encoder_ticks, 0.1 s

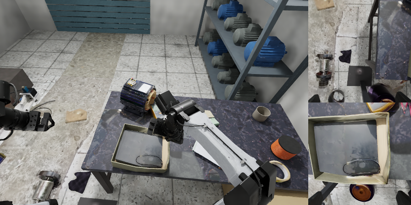R joints 33 91 89 -71 -4 44, 284 -103 206, 22 22 -95, -16 -95 -26, 94. L joints 19 77 92 -79 9 17, 278 368 282, 46 -1 -89, 0 -100 1, 94. Camera -71 -63 801, 67 -1 -74, 2 -100 2
2426,3079,3064,1243,2007,2549,94,2269,2920,3091,1145,2156,2243,94

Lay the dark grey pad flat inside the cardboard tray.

done
